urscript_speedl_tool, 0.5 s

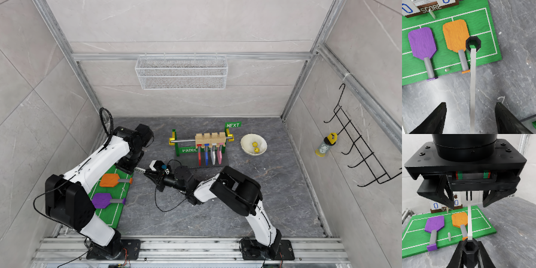R -233 740 396, -95 2 32, 32 1 95, 17. L -315 719 421, -39 91 14, 31 -1 95, 59. Camera 890, 0 77 64, 100 0 0

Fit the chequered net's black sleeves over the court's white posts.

speedl(in_tool([0.001, 0.000, 0.000, 0.00, 0.01, 0.01]), a=5) # right
rq_move(255) # right
speedl(in_tool([-0.001, -0.003, 0.003, 0.01, 0.00, 0.00]), a=5) # left
rq_move(93) # left
